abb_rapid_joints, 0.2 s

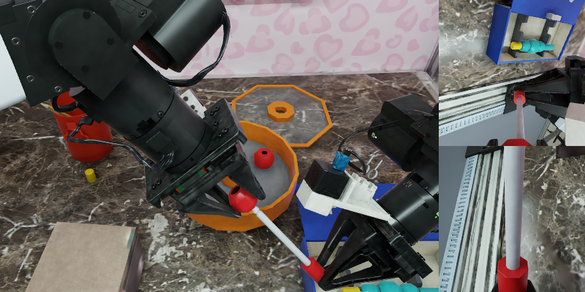R joints 19 77 51 -68 -53 -65, 139 -116 145, -31 74 -60, 91 5 -40, 15. L joints -49 89 87 -61 26 -67, 180 -18 238, -6 -60 -79, 22 -79 58, 26. Camera -56 19 543, 71 -4 -70, -6 -100 0
T_ROB_R: MoveAbsJ [19.5,77.1,50.6,-68.0,-52.9,-65.3], vmax, fine, tool0;
T_ROB_R: g_MoveTo 15.5;
T_ROB_L: MoveAbsJ [-49.4,88.5,87.5,-61.3,26.1,-67.0], vmax, fine, tool0;
T_ROB_L: g_MoveTo 26.3;

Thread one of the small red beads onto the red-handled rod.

T_ROB_R: g_MoveTo 0.0;
T_ROB_L: MoveAbsJ [-49.8,87.3,87.5,-61.3,25.4,-67.0], vmax, fine, tool0;
T_ROB_L: g_MoveTo 15.0;
